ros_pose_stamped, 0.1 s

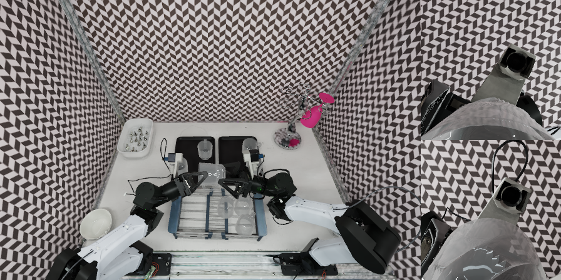R 219 17 298, 16 95 26, 86 -1 -50, 91. L 217 76 299, 35 -91 23, -54 1 84, 73. Camera -112 52 887, 63 0 -78, 0 -100 0
right_pose: {position: {x: 0.2192, y: 0.0174, z: 0.2983}, orientation: {x: -0.553, y: -0.251, z: -0.445, w: 0.659}}
right_gripper: {position: 0.0914}
left_pose: {position: {x: 0.2174, y: 0.0758, z: 0.2994}, orientation: {x: 0.617, y: -0.050, z: 0.339, w: 0.708}}
left_gripper: {position: 0.0733}

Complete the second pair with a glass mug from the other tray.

right_pose: {position: {x: 0.2168, y: 0.0162, z: 0.3023}, orientation: {x: -0.548, y: -0.252, z: -0.447, w: 0.661}}
right_gripper: {position: 0.0910}
left_pose: {position: {x: 0.2192, y: 0.0772, z: 0.3013}, orientation: {x: 0.615, y: -0.047, z: 0.345, w: 0.708}}
left_gripper: {position: 0.0326}
